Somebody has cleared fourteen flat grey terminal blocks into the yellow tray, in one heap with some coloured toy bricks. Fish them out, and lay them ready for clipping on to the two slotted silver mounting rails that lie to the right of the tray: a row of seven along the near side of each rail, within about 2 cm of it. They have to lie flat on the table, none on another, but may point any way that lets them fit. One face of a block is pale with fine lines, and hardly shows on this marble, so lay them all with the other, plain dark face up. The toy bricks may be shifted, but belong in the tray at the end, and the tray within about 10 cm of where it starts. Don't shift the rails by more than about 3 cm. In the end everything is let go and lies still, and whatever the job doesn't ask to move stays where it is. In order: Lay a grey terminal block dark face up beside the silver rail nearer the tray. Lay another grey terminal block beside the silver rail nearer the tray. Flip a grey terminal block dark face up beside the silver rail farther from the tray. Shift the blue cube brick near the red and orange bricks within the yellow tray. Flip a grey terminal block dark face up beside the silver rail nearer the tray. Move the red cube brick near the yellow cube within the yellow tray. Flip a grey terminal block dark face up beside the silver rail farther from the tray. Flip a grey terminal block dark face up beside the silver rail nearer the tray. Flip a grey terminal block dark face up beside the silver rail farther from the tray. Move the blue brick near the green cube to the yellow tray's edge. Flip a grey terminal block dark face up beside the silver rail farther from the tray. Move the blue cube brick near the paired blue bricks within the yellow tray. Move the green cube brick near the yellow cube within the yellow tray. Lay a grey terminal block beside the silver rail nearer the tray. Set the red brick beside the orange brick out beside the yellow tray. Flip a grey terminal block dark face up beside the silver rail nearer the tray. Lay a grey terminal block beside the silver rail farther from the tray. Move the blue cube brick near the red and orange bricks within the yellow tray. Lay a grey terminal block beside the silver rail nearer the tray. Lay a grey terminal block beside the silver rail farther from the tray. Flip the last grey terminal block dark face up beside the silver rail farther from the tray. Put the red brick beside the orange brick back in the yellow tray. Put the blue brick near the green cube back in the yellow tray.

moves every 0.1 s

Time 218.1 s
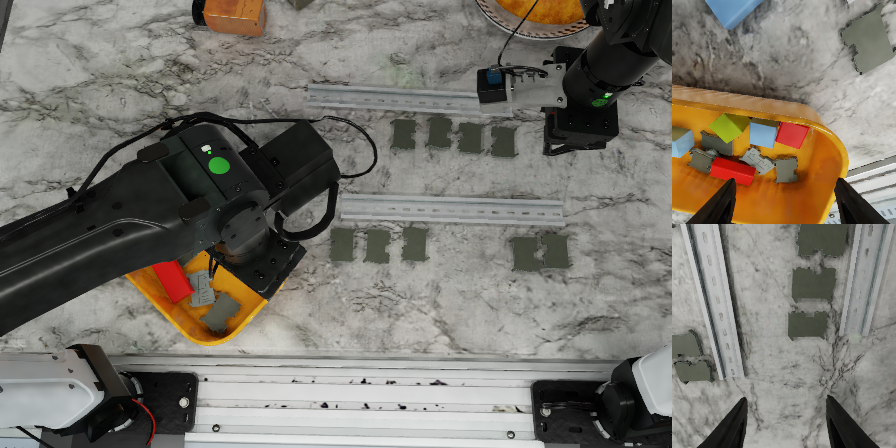C572 R557654330488599501510500600054 L465655291488599507579513440070

L459492492493519505500
L458492493492520506500
L460493493493518505500
L463493493493518505500
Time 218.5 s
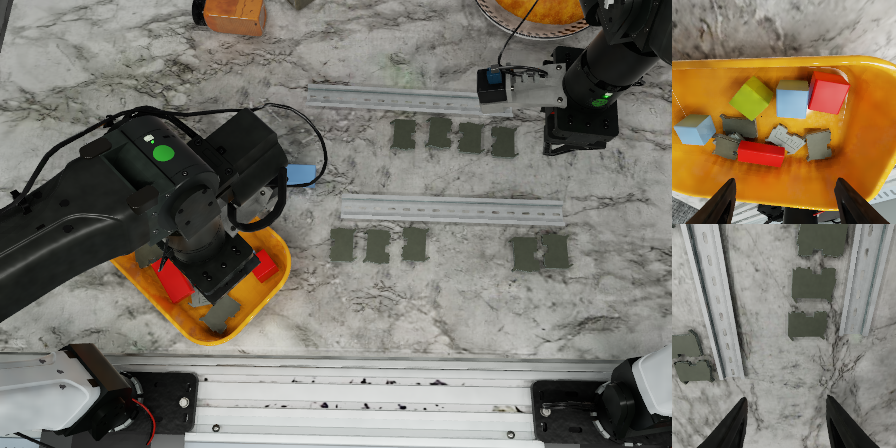C572 R557654330488599501510500600054 L453654290484599501569512428070

L467493494494517505500
L471493495495515505500
L474493496497513504500
L478493496497511504500
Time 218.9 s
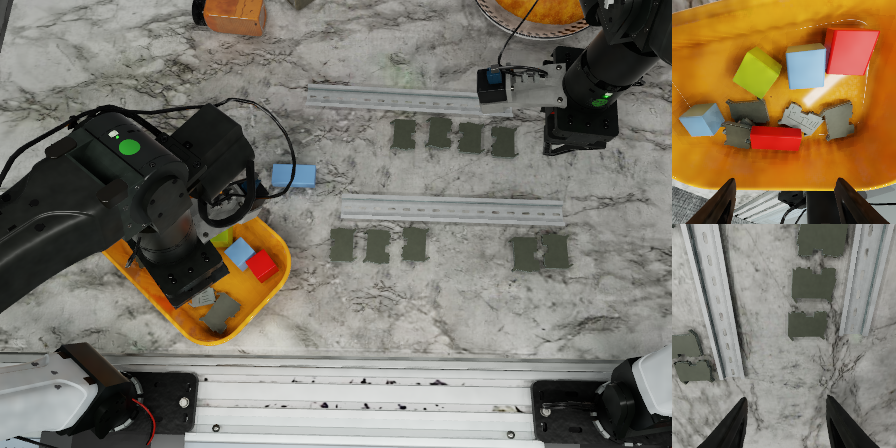C572 R557654330488599501510500600054 L445654289481598498560510420070

L481493497498509503500
L487496498499507503500
L491500499500505502500
L493502499501503501500
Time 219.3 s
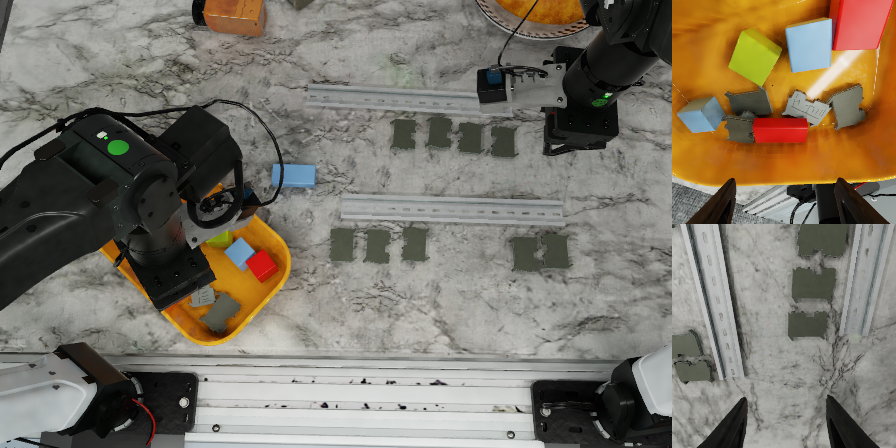C572 R557654330488599501510500600054 L442655288478598496555509417070

L495503501
L497502503
L499499505503501500500
L499497505503501500500
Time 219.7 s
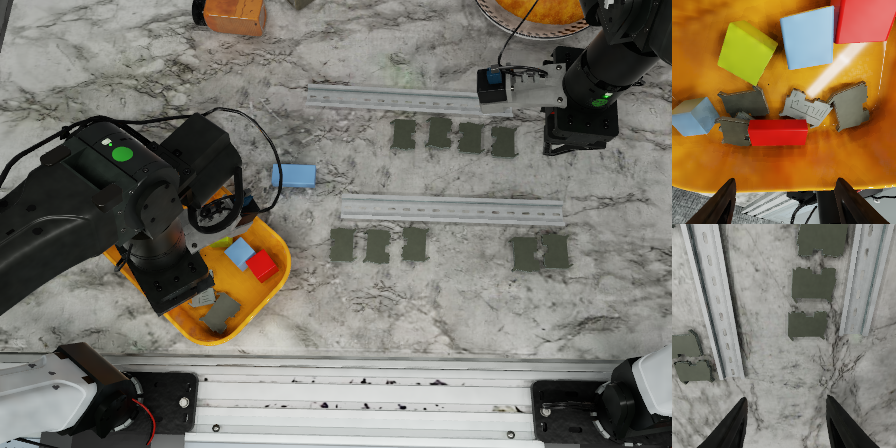C572 R557654330488599501510500600054 L441657287478597495554508417070

L499496505503501500500
L498496504
L498496504
L498496503
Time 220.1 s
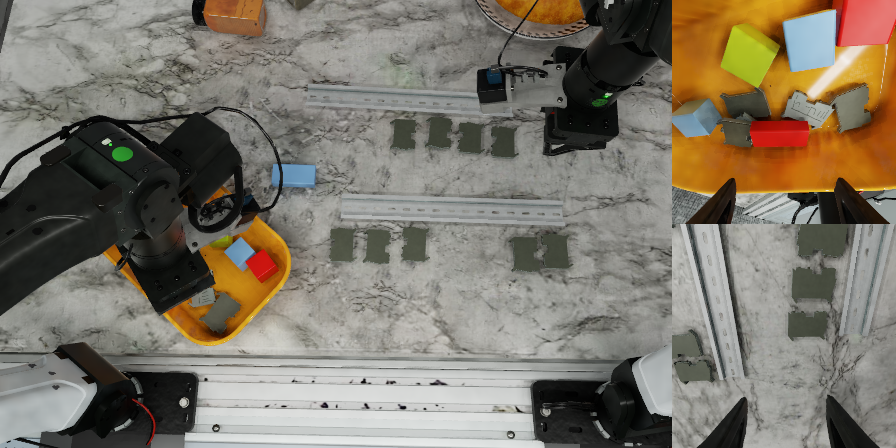C572 R557654330488599501510500600054 L441657288478597496554509416070

L498496503
L499496503
L500496502
L500497501
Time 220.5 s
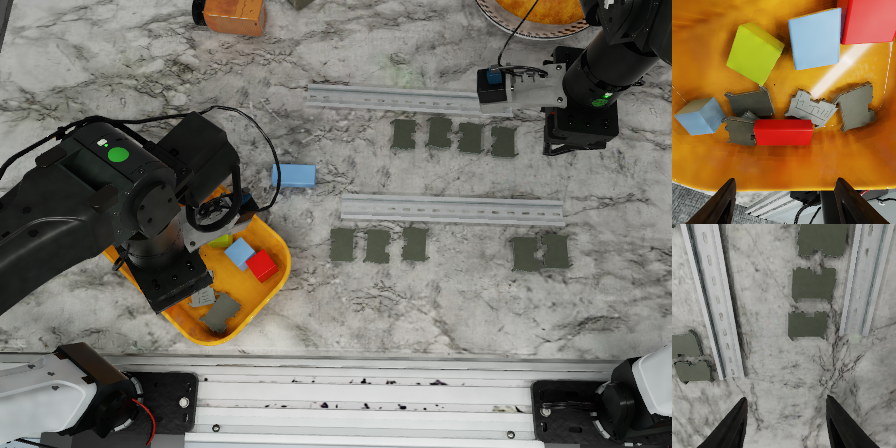C572 R557654330488599501510500600054 L441656288478597498554510416070

L501498501
L501498501
hold
hold
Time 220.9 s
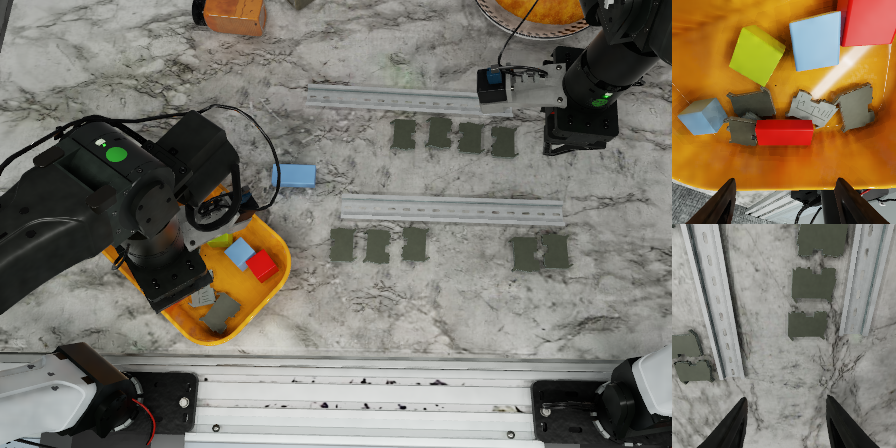C572 R557654330488599501510500600054 L441656289478598498554511416070

hold
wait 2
L498509500
L497517500
L497520501500500500500
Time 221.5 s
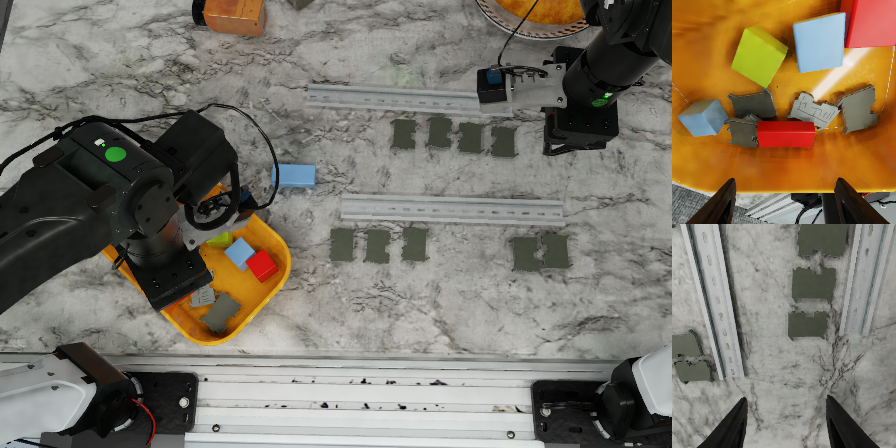C572 R557654330488599501510500600054 L440657289478598498554511417070

L497522500
L498520502
L498519502501501499500
L498517502
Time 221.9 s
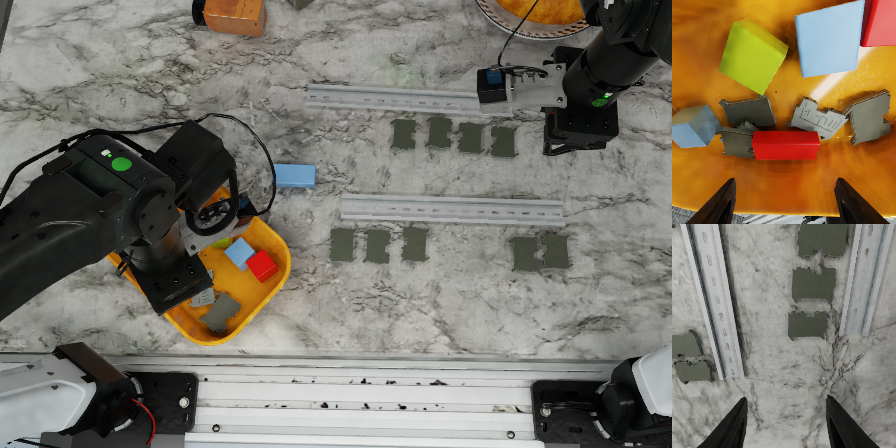C572 R557654330488599501510500600054 L439662289479598498554510417070

L499516501
L499515501
L498516500
L498515500
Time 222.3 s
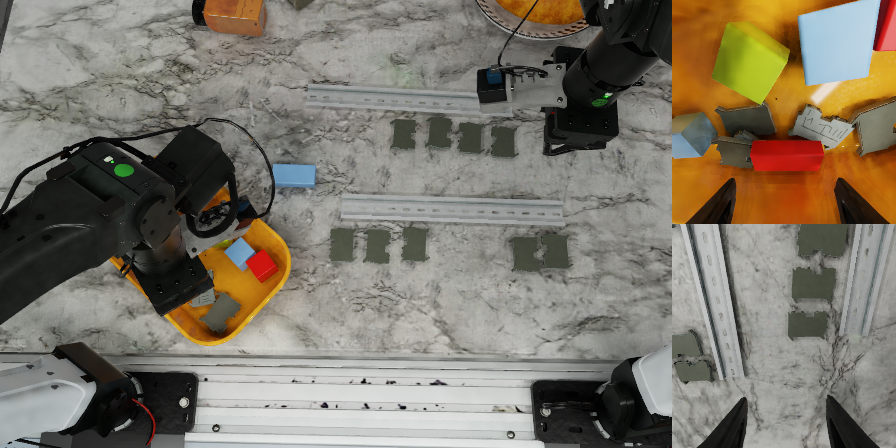C572 R557654330488599501510500600054 L439664289479598499554511416070

L498512500
L499510500
L499508499
L498508498
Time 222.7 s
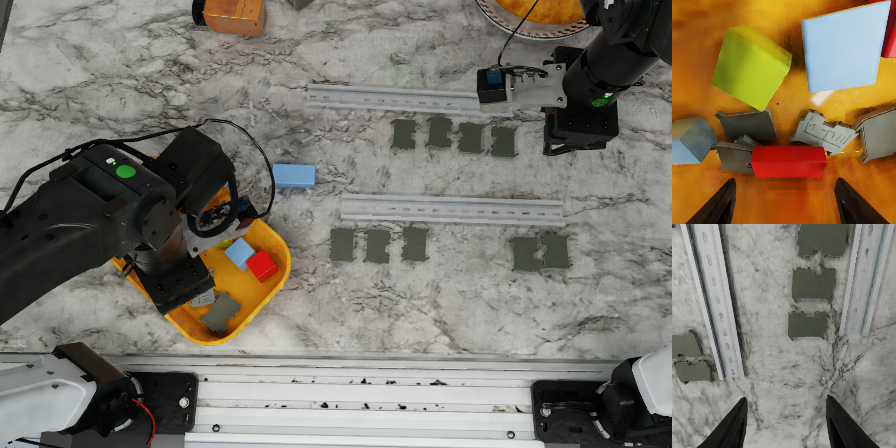C572 R557654330488599501510500600054 L439665290480598500554511416070

L498508498
L498507497
L498506498
L499503500
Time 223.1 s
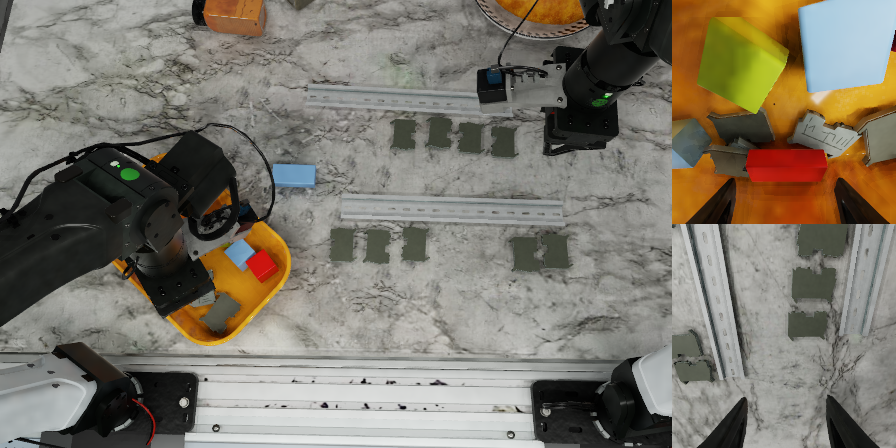C572 R557654330488599501510500600054 L439667289479598499553511416070

hold
hold
hold
L499503499
L499506499
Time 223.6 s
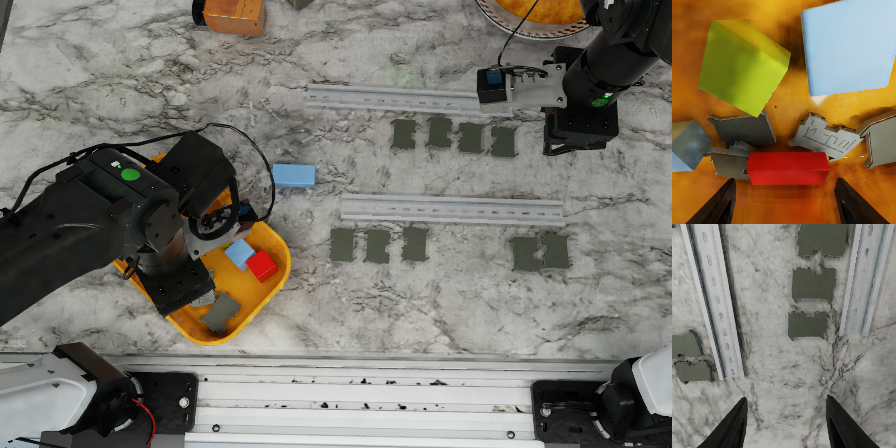C572 R557654330488599501510500600054 L439668289479598499553511416070

L499506499
L499506500
L499506501
L499505501
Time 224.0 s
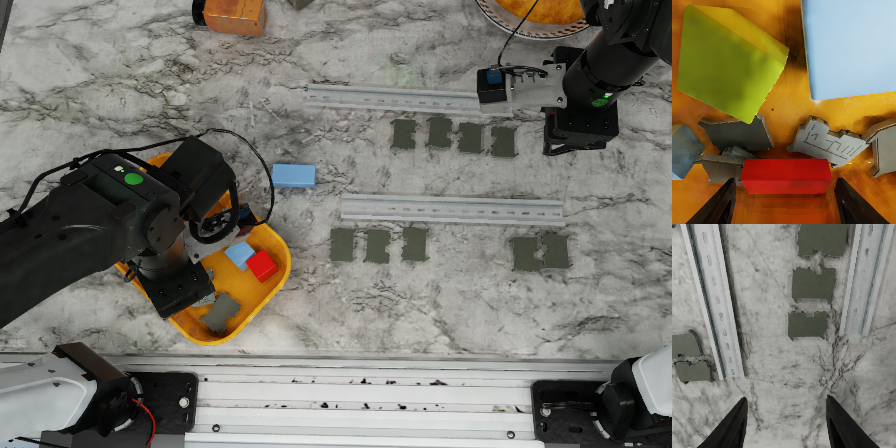C572 R557654330488599501510500600054 L438670289479598499554510416070

L500503501
hold
hold
hold
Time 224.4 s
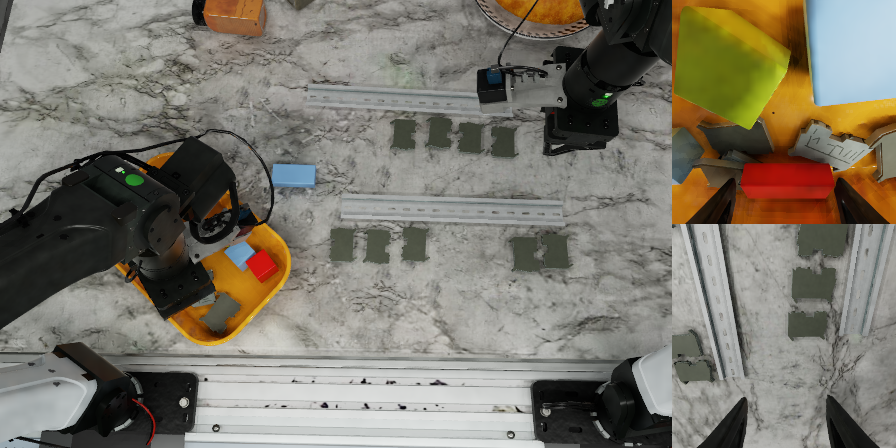C572 R557654330488599501510500600054 L438670289479598499554511416070

hold
hold
L500500500500500500479
L500500500500500500479
L500500500500500500488
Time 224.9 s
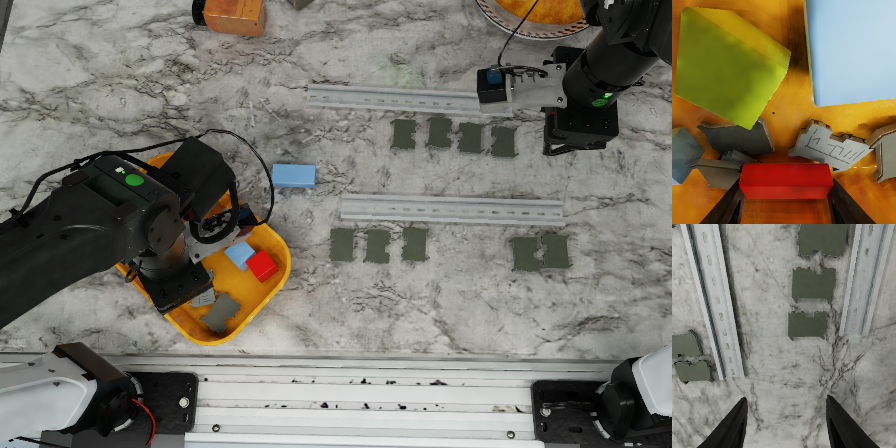C572 R557654330488599501510500600054 L438670289479598499553511416058

L500500500500500500492
L500500500500500500492
L500500500500500500492
L502491502
L504482504
L508468514499500501490
L512457523
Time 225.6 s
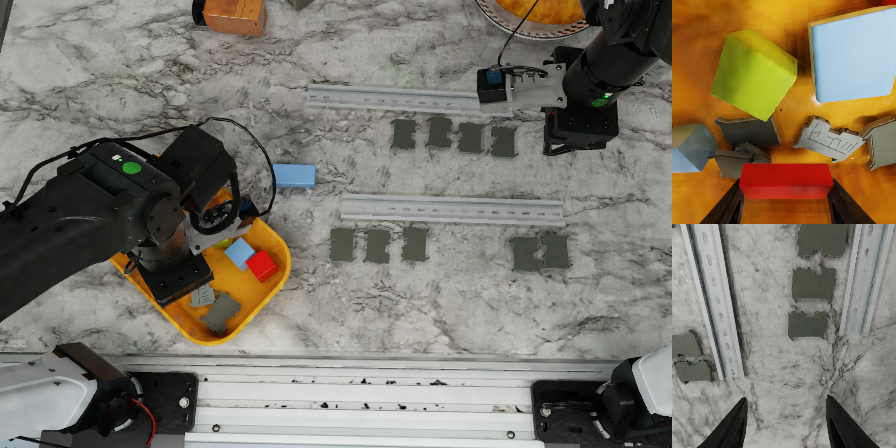C572 R557654330488599501510500600054 L440665292479598500553511416058

L514453532497500502490
L512454536494500503490
L510465535493500503490
L509476533492500503490
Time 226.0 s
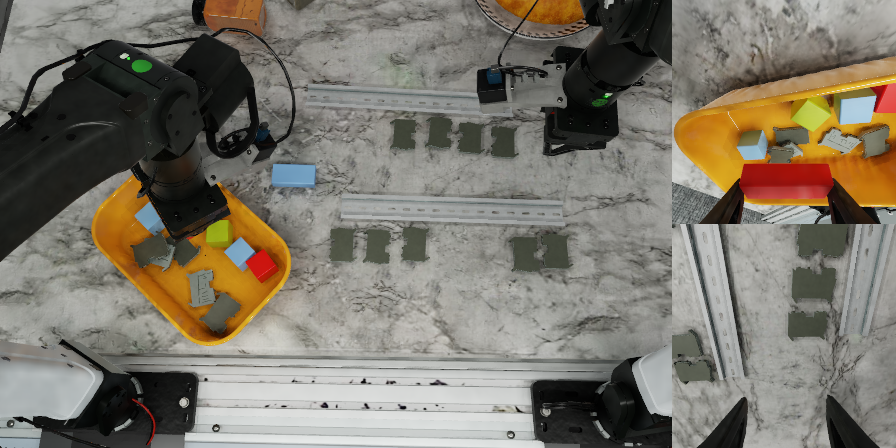C572 R557654330488599501510500600054 L447653307479598498554510417058

L508483528493501503490
L510489530493501503490
L512492532494501502490
L512494533494500502490
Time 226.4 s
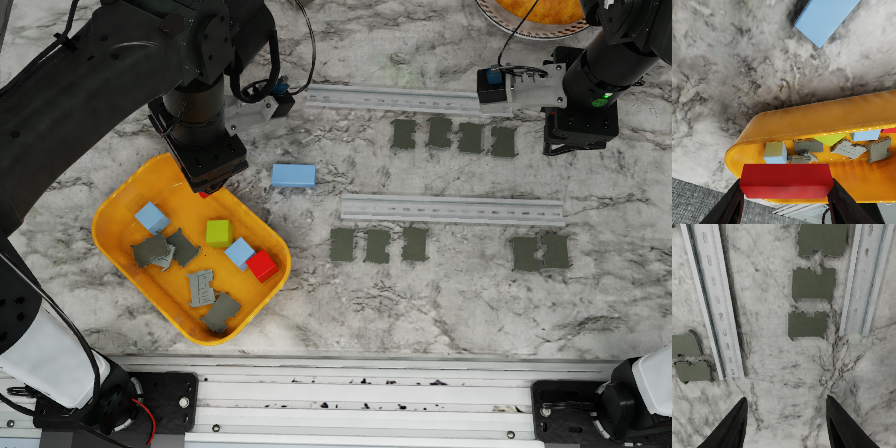C572 R557654330488599501510500600054 L451651319477597493554507416058

L511500533495500502490
L511504533495500502490
L510507530495500502490
L507519521494500502490
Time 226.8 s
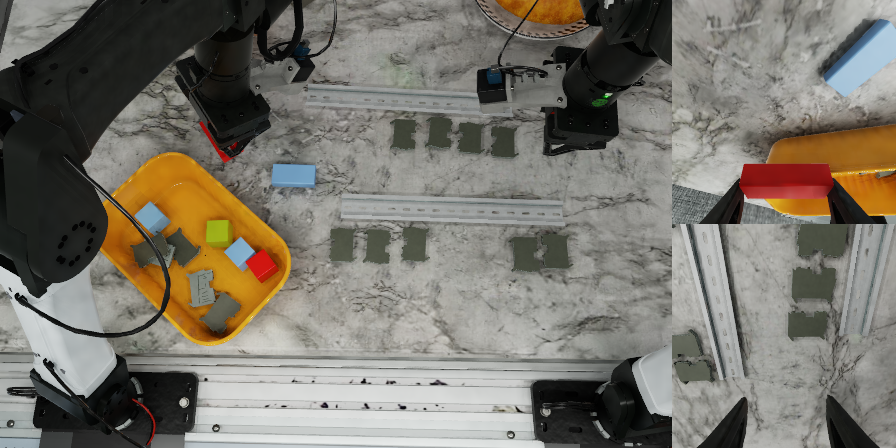C572 R557654330488599501510500600054 L456654332476597490554505416058

L503529510494500502490
L501535503494500502490
L500536502497500501490
L499536501498500500490
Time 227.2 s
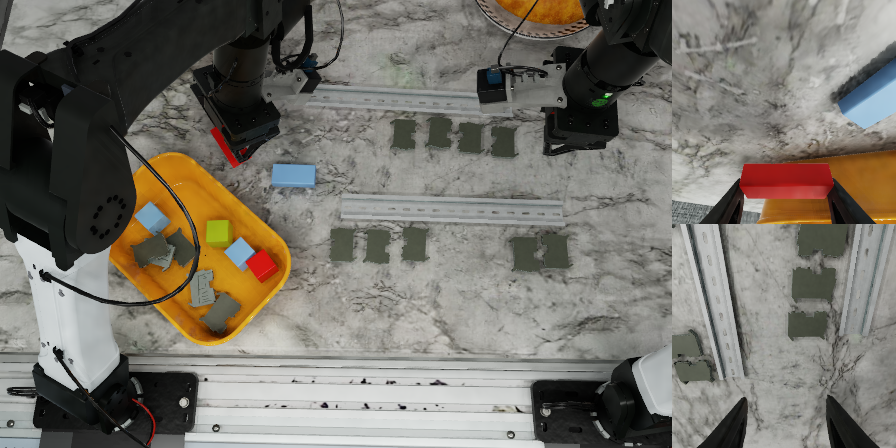C572 R557654330488599501510500600054 L456664333473595485554502416058

L498532500
L498527502
L500521503
L501516502500500499490
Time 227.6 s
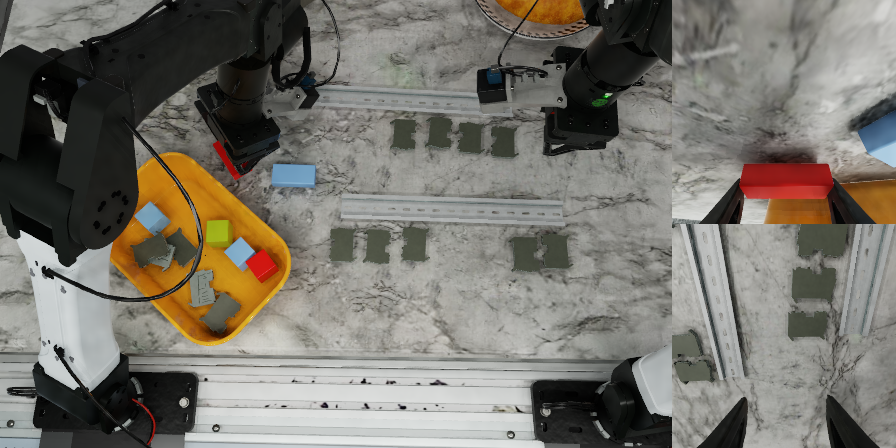C572 R557654330488599501510500600054 L455672332473595484554502416058

L501511502
L501507500
L500504499498500500514
L500504499498500500511
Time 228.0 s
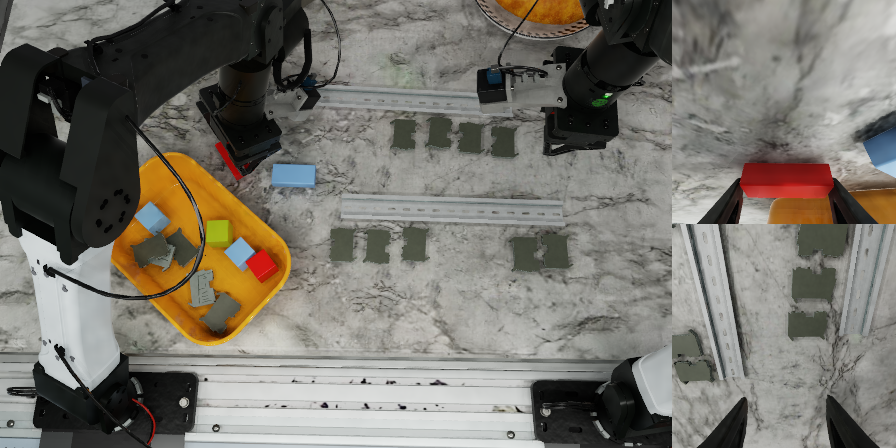C572 R557654330488599501510500600054 L455673333473595485554502416064

L500504499499500500508
L500503499
L500502499
L500502499
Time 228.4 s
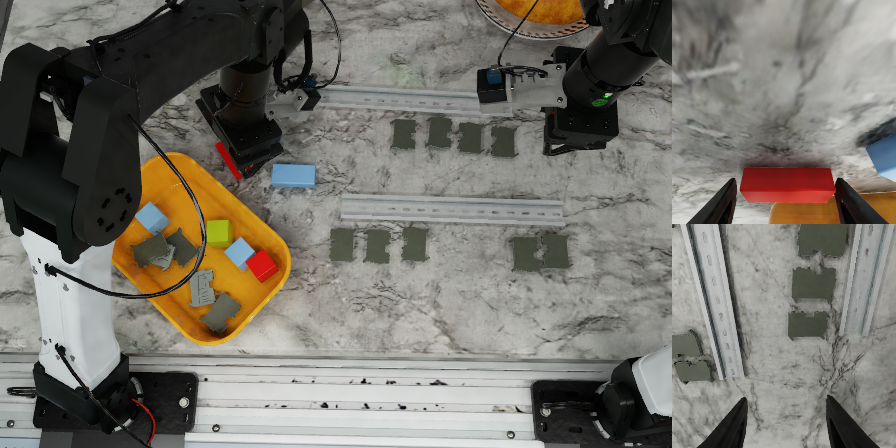C572 R557654330488599501510500600054 L455674333473595485554502416069

L501498499
L502494500
L504486501
L506479503
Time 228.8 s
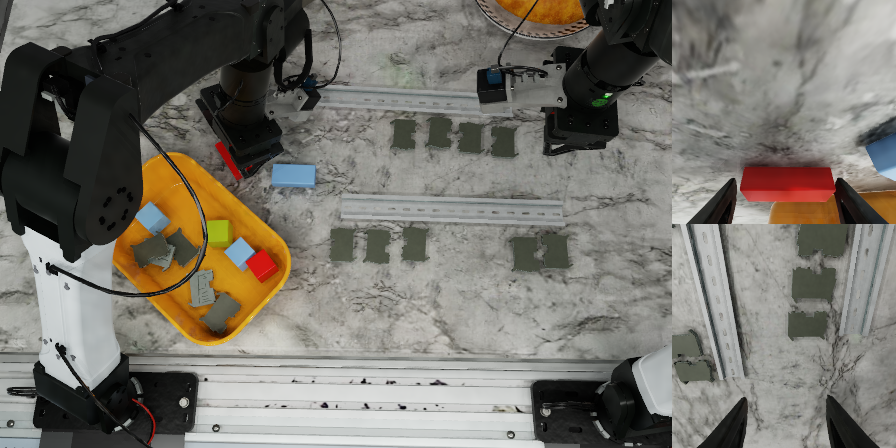C572 R557654330488599501510500600054 L455673333473595485554502416069

L506472500
L505469495
L502467485500493500500
L500462479502486499500
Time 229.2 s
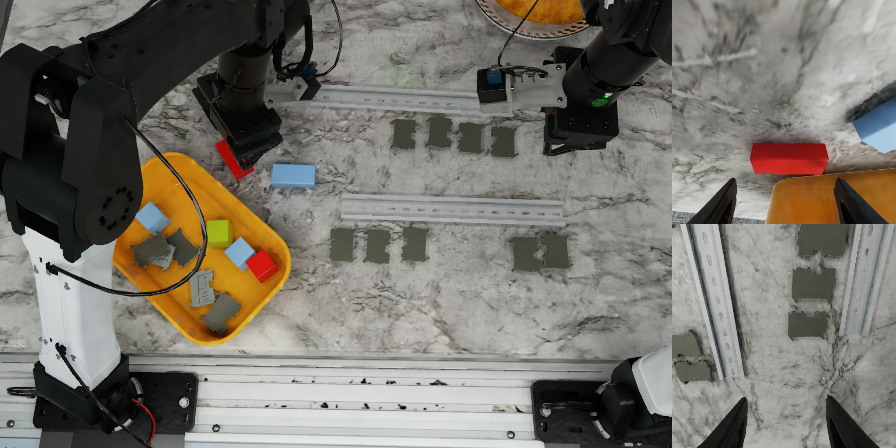C572 R557654330488599501510500600054 L456668333473595483556501417069

L499458476506479498500
L499455472508476498500
L498459469507474498500
L498465468507473498500
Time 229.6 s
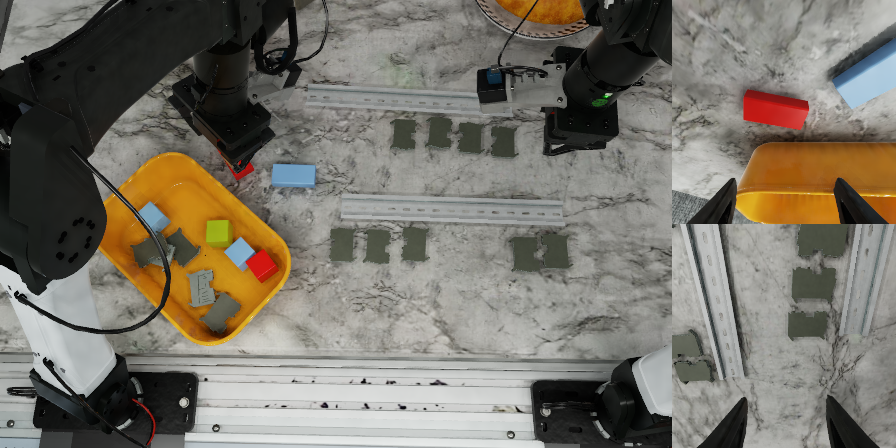C572 R557654330488599501510500600054 L454657326477596484572506431069

L497472465506472498476
L497475464506471497476
L496479463506471497486
L497482464507471497500
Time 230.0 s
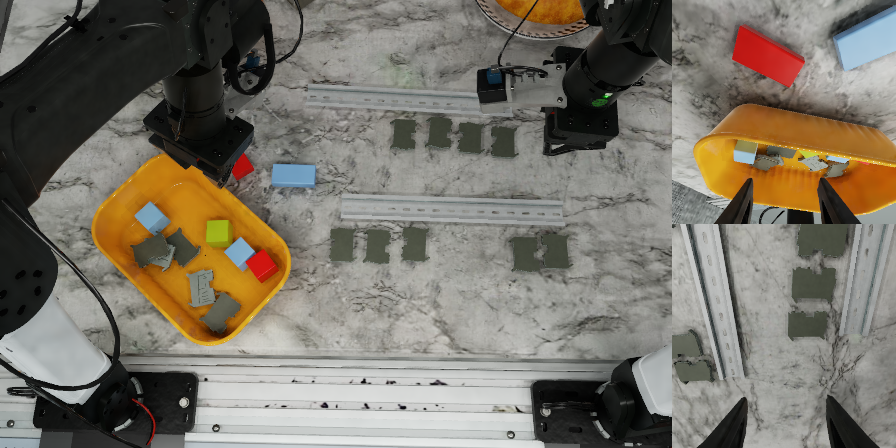C572 R557654330488599501510500600054 L451652315482597483587507452045

L498487464507471497500
L498491466507471496500
L499495468507471496500
L500497469507472496500
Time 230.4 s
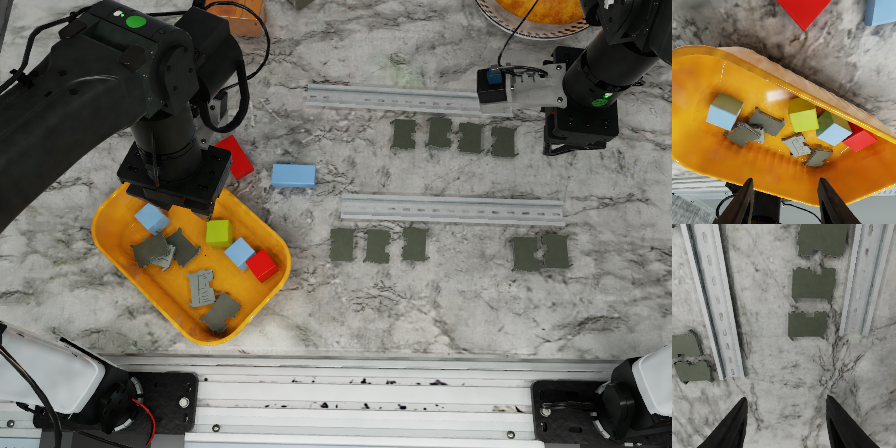C572 R557654330488599501510500600054 L448651303488598482597508477045

L500499470507472496500
L501499472507473496500
L503498481506479496500
L503499485505481496500
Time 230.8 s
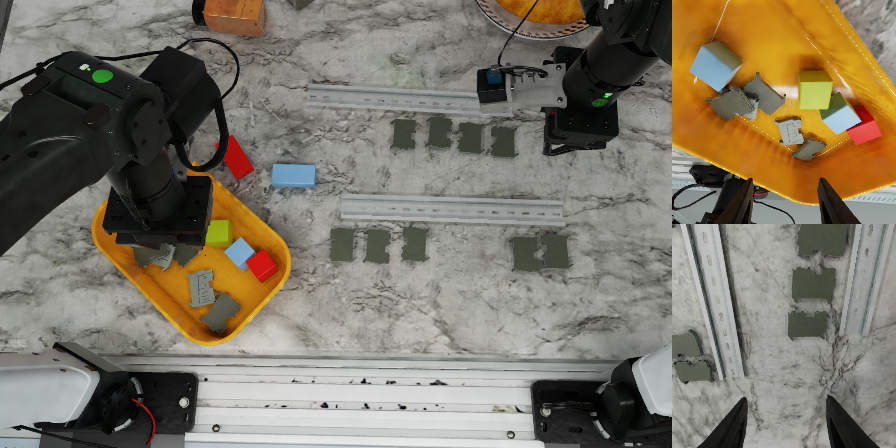C572 R557654330488599501510500600054 L446652294494598483600506500045

L503500487505483497500
L502501485504485497500
L502499487504487497500
L503498492504490497500
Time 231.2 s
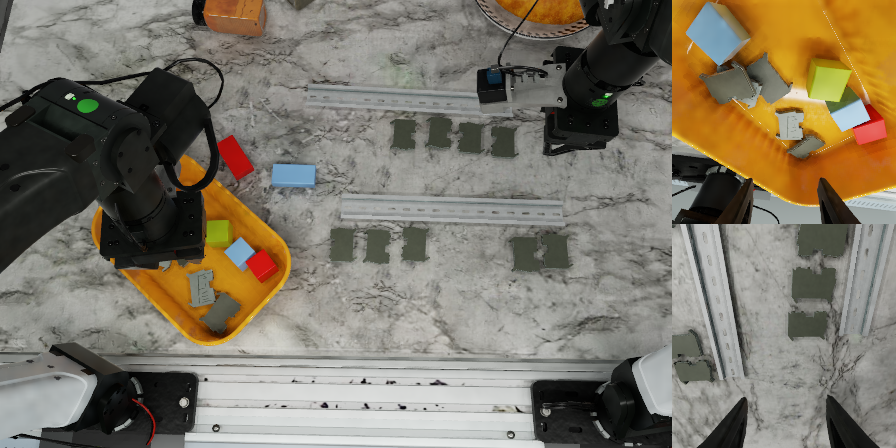C572 R557654330488599501510500600054 L446654290497599484599505514045

L504500496503494498500
L504502499503496498500
L504504500503498498500
L504506500503499498500
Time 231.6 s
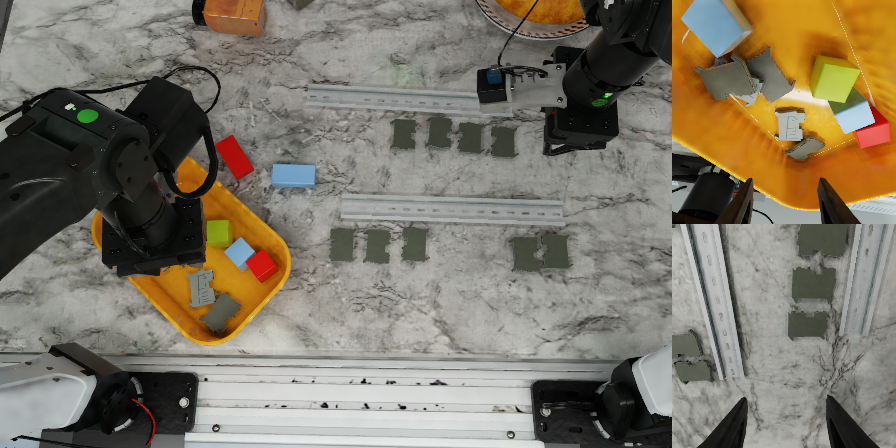C572 R557654330488599501510500600054 L446655289498599484598505518045

L504505501503499498500
L504502501503499498500
L504499502503499498500
L504498501503499499500
